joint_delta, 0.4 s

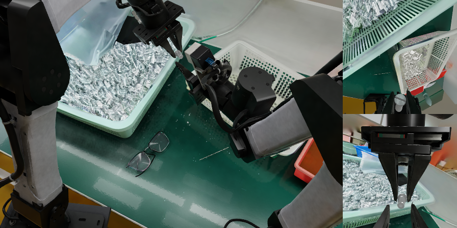R joints 24 94 21 76 -21 -19, 339 -11 188, 70 71 7, 65 -67 35, 27. L joints -22 114 112 -77 23 -65, 365 14 195, 4 -43 -90, 65 -67 35, 14. Camera -105 -29 611, 57 6 -82, 10 -99 0

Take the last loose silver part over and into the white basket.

R503503511493505496499 L500500500500500500495
